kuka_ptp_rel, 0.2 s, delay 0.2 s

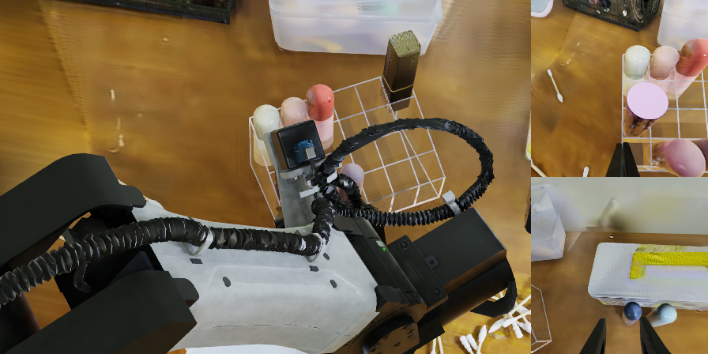R joints 6 100 46 23 1 0, 464 -186 96, 86 6 -51, 8 -100 2, 30. L joints -46 121 73 -31 -56 -76, 373 38 45, 68 49 -54, 58 -82 -1, 1. Camera -14 -44 765, 50 13 -86, 25 -97 0

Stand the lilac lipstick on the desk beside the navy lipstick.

R: PTP_REL {A1 -1.05, A2 0.50, A3 1.58, A4 -1.99, A5 -7.75, A6 -5.18}
R: GRIP(29.7)
L: GRIP(0.0)
